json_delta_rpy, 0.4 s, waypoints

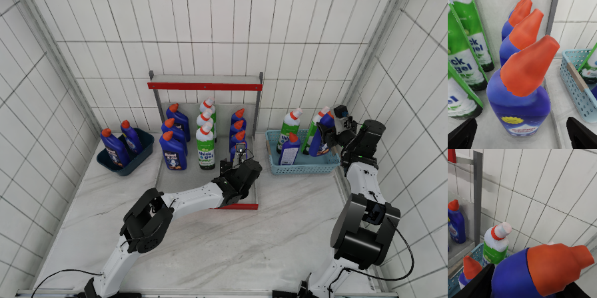R 524 -416 299, 94 30 -13, 33 -90 29, 61. L 457 -109 150, 93 -3 -37, -3 -100 0, 92. Camera -116 -57 900, 65 1 -76, 1 -100 0

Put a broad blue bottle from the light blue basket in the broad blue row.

{"right": {"position": {"x": -70.2, "y": 114.2, "z": 25.7}, "rotation": {"roll": -0.9, "pitch": -1.1, "yaw": -3.7}, "grip": 0.22}, "left": {"position": {"x": -29.8, "y": 97.4, "z": 24.3}, "rotation": {"roll": -3.4, "pitch": -0.6, "yaw": -1.1}, "grip": 1.00}}
